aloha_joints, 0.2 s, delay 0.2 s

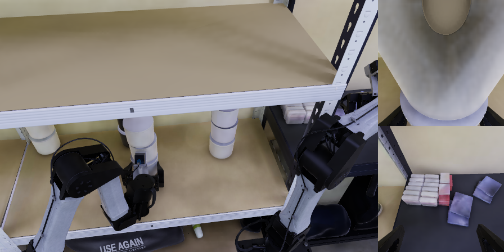R joints -64 92 94 -59 -49 -49, 276 -592 298, 84 0 -54, 0 -100 -1, 95. L joints -59 122 32 74 -52 -12, 320 46 47, 98 -9 -17, -9 -100 -2, 87. Camera -346 -19 880, 71 -9 -70, -13 -99 0
[-1.023, 2.132, 0.567, 1.285, -0.915, -0.207, 0.92, -1.125, 1.599, 1.648, -1.034, -0.860, -0.853, 1.00]

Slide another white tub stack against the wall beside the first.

[-0.944, 2.072, 0.422, 1.334, -0.991, -0.188, 0.80, -1.125, 1.599, 1.648, -1.034, -0.860, -0.853, 1.00]
